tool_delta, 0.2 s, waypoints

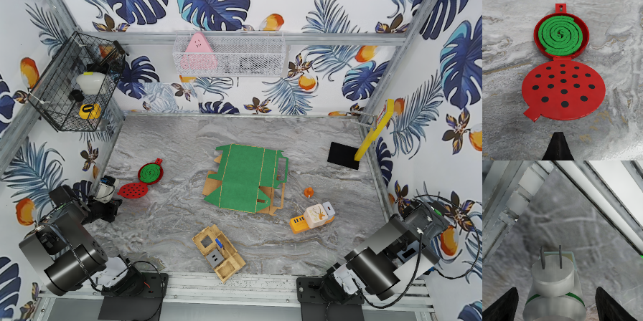R 445 839 227, -1 100 0, -78 -1 -62, 74. L -449 839 390, 24 74 63, 94 0 -35, 0. Camera 903, -1 83 56, 100 1 0

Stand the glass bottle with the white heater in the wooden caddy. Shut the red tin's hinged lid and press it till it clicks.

R500500500500500500499 L502502508498505501500
